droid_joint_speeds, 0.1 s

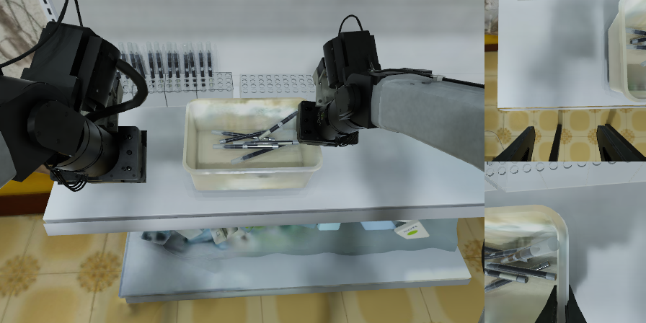R joints 7 111 77 -26 -4 11, 470 -166 78, 50 12 -86, -2 -99 -15, 7. L joints -16 86 69 -47 -8 -14, 352 151 158, 47 1 -88, -1 -100 -1, 62. Camera 55 -2 561, 59 -5 -81, -6 -100 2

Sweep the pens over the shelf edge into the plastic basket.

[-0.01, 0.05, -0.08, 0.11, -0.03, -0.02, 1.00, 0.00, 0.00, 0.00, 0.00, 0.00, 0.00, 0.33]
